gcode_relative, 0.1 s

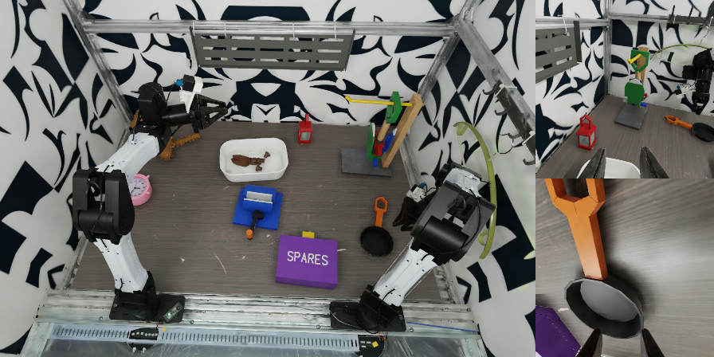R 254 -430 73, -5 37 -93, -33 -88 -33, 28. L 467 114 338, 28 -96 -2, -96 -28 2, 28. Camera -169 -36 925, 56 2 -82, 4 -100 0

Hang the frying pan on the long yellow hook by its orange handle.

T1 G91 G1 X-3.4 Y-0.9 Z-5.1 A0.8 B1.3 C-0.3 S25.9
T2 G91 G1 X0.0 Y0.0 Z0.0 A0.0 B0.0 C0.0 S28.0
